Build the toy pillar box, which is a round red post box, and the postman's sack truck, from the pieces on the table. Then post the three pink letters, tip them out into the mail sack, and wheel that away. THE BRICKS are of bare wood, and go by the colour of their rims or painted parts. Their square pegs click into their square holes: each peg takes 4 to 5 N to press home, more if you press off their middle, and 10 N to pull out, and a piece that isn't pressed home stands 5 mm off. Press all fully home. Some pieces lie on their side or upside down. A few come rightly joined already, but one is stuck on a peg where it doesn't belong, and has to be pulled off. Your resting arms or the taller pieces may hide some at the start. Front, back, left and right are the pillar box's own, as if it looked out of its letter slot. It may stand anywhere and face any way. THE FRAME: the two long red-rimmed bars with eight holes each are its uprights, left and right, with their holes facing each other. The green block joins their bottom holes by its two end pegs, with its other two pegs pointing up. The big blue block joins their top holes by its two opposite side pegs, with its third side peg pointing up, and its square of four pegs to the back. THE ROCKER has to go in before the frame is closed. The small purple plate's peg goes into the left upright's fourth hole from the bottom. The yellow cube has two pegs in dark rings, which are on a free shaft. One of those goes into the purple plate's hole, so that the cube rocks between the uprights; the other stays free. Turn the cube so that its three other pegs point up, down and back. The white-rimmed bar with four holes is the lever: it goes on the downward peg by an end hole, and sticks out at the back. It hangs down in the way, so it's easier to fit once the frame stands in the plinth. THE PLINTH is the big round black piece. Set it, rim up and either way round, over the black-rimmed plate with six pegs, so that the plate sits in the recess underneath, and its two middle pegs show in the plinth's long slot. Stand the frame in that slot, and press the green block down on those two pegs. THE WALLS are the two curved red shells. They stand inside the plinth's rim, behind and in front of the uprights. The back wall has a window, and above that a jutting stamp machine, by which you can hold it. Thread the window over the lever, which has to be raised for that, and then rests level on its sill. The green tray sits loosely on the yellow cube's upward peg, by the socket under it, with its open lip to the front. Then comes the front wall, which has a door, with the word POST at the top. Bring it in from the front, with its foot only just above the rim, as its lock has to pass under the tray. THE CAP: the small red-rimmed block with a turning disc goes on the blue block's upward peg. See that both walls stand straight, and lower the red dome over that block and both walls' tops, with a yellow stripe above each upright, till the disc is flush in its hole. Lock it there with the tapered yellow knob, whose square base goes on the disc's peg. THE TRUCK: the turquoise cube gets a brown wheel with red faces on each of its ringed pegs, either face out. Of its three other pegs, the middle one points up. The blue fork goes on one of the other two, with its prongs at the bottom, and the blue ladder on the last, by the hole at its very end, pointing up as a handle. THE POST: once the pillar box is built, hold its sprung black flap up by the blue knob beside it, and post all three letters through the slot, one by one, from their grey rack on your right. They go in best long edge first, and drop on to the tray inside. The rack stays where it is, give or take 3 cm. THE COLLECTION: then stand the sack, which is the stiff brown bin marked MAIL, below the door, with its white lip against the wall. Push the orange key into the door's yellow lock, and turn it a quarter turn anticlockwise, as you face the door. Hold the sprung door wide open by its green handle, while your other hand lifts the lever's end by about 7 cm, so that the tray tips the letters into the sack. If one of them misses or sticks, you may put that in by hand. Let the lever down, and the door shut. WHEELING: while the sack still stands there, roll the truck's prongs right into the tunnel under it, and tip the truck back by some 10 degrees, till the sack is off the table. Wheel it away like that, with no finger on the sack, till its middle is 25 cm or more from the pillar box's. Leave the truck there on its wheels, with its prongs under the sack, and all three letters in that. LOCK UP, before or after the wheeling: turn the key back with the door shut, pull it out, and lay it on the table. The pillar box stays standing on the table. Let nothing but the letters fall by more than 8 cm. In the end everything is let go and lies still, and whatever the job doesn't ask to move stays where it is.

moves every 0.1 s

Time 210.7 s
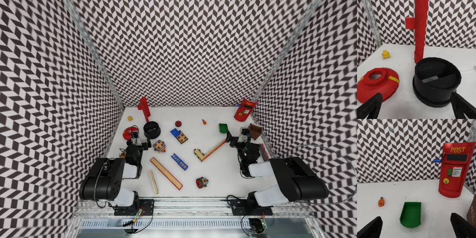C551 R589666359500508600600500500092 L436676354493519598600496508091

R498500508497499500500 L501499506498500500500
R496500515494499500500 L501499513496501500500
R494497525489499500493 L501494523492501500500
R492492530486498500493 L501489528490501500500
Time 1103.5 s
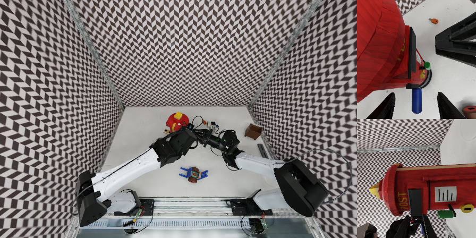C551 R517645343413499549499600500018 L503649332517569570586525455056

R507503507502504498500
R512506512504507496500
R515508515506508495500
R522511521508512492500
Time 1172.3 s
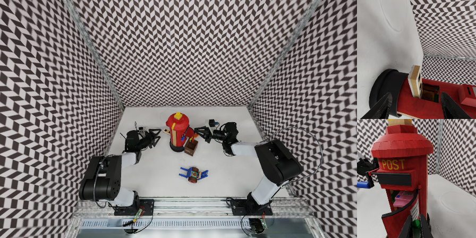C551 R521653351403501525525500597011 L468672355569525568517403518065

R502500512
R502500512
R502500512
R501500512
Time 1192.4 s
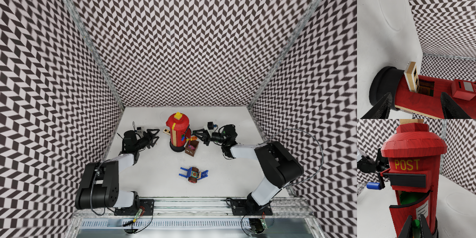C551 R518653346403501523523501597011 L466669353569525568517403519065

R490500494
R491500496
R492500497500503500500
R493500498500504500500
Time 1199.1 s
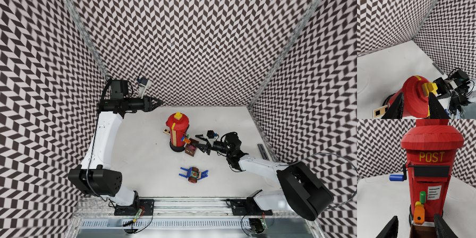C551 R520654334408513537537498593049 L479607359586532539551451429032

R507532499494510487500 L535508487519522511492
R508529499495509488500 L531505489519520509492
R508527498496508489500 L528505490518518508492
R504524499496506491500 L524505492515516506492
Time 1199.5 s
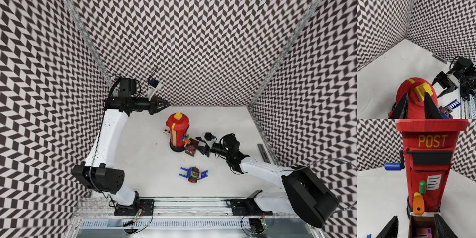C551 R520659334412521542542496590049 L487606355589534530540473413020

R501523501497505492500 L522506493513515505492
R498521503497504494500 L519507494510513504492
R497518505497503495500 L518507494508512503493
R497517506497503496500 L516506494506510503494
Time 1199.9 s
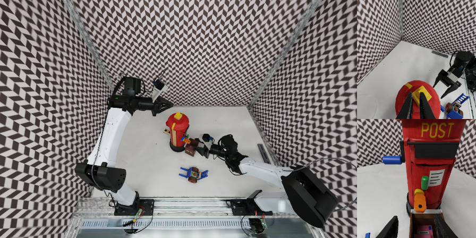C551 R519661333413524544544495590049 L491606353590535526532486406010

R497515507497502497500 L516506494505509502495
R497511507498502497500 L514506495504508502495
R496509507 L513507496503508501500
R497508506 L512507497502507501500
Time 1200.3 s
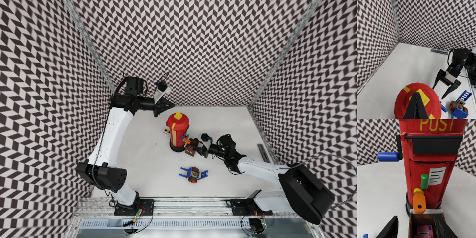C551 R518662334414526544544496589049 L494605352591535523526495403000

R499509505 L511507498501506501500
R500510504 L511507498500506501500
R500509504 L511506498500506501500
R500509504 L510507498499505500500
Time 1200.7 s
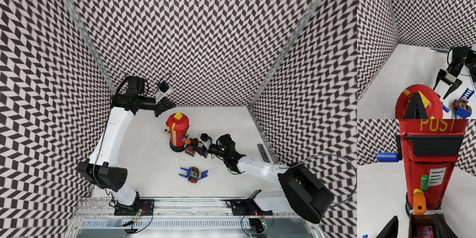C551 R518662334414526544545496589049 L495605351591535521522500403000

R500509504 L510508498498505500500
R500509504 L509508498498504500500
R500509504 L509508498498504500500
R501508503 L509508499497504500500
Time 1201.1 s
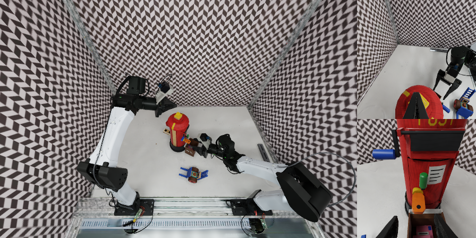C551 R518664335415528544545496589049 L496605351591535520521502402000

R501505501 L508508499496504500500
R500502501 L507508500496503500500
L507508500496503500500
L507508499495503500500
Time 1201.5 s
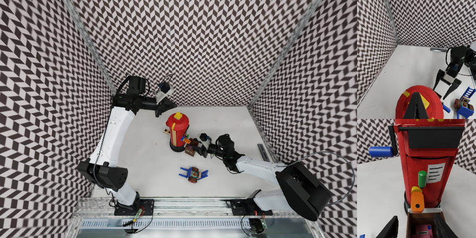C551 R518664335415528545546496589049 L496605351591535520520503402000

L507508499495503500500
L507508500495503499500
L507508500496503499500
L507508500496503499500
L507508500496503499500
L507508500496503499500
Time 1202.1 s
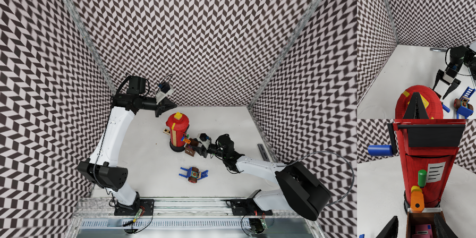C551 R518665335415528545546496589049 L496605350591535520520503402000

L507508500496503499500
L506508501496502500500
L505507501496501500500
L502504501
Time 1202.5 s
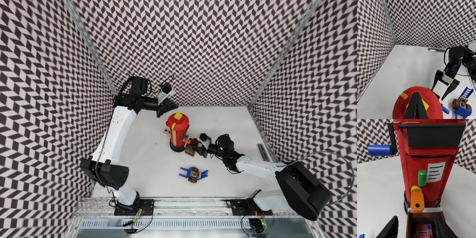C551 R518665335415528545546496589049 L498606351592535517518501402000

hold
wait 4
R499501501
R497501502
R494502504
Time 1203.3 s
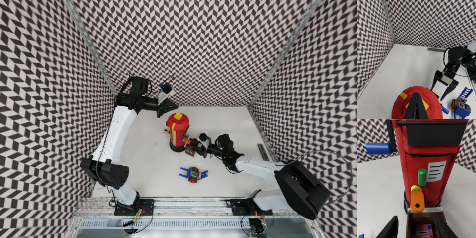C551 R517665336415529544545496589049 L498607351592536517518499402000

R492501505
R490501506
R491500507
R492497506
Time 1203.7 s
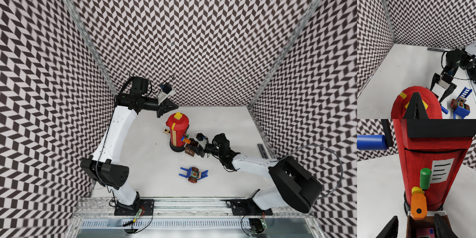C551 R514668337415531544545497589049 L498607351592536517518499402000

R494496506502502502500
R493495506502502502500
R493496506502501502500
R494497506
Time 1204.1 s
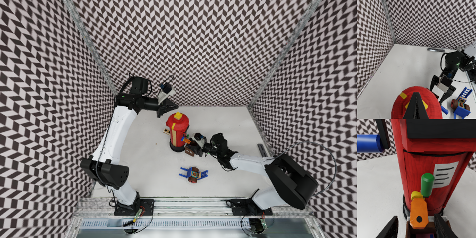C551 R512668338416531544545496589049 L498607351592536517518499402000

R496497505
R497496504
R498495503
R499495502
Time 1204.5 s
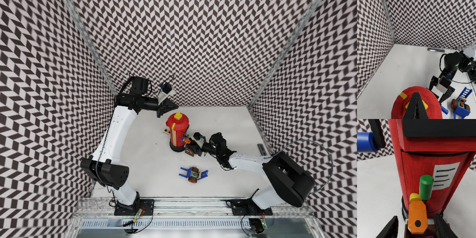C551 R511668339416530544545495589049 L498607351592536517518499402000

R499495502
R499496501
R499496501
R499496501
R500496501
R500496501
R500496501
R500496501
R500496501
R500497501
R500498501
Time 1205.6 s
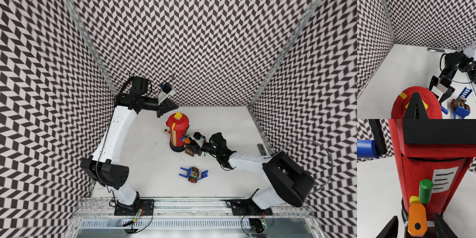C551 R511667339415529545545495589049 L498607351592536517518499402000

hold
hold
hold
hold
R500501500499501500460
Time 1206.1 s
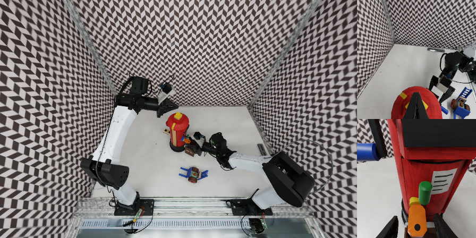C551 R511667339415528545546495589039 L498607351592536517518499402000

R500501500499500500460
R500501500500500500471
R500501500500500500479
R500501500500500500479
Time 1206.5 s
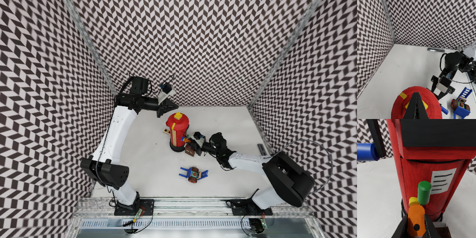C551 R511667340415528545546495589022 L498607351592536517518499402000

R500501500500500500479
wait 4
L500502500
L500503500
L500507500
L500510500
L499513500
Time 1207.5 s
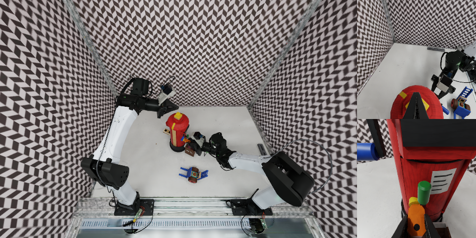C551 R511667340415528545546495589022 L498609351592536516518497402000

L499509499
L498506498
L498504497503500499500
L498500496504500499500
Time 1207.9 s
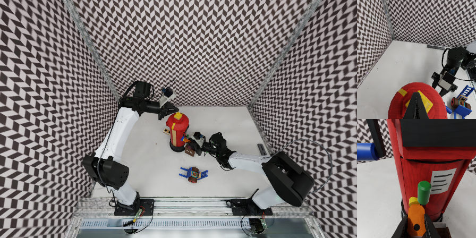C551 R511667340415528545546495589022 L498614352592537515518495402000

L497498495504500499500
L497497495504500499500
L497498495504499499500
L497499495504499499500
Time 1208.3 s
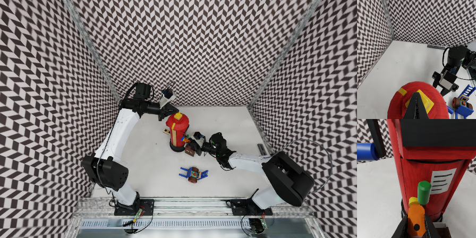C551 R511667340415528545546495589022 L498616352592536515518496402000

L496498495503499500500
L497500496
L497500496
L497500496
L497499496
L497500496
L497500496
L497500496
L497500496
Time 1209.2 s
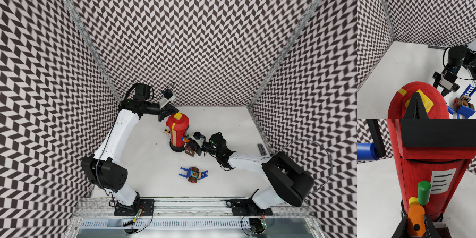C551 R511667340415528545546495589022 L498615352592536516518498402000

L497500496
L497500497
L497500498
L498499500
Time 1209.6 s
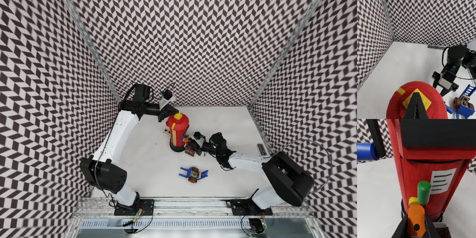C551 R511667340415528545546495589022 L498615351592536516518498402000

L498499500
L498499500
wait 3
L498504500
L498508500499499501500
L497516502496498503500
L497524504493497504500
L497523505493497504500
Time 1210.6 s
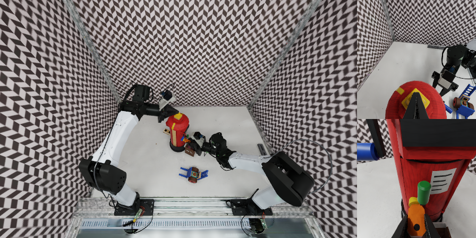C551 R511667340415528545546495589022 L498616350592535516518499402000

L496529505491497506500
L496534506489496507500
L495538506487496507500
L495537506487496507500
L495540506486496508500
L495543506485495508500
L494545507485495509500
L494548507484495509500
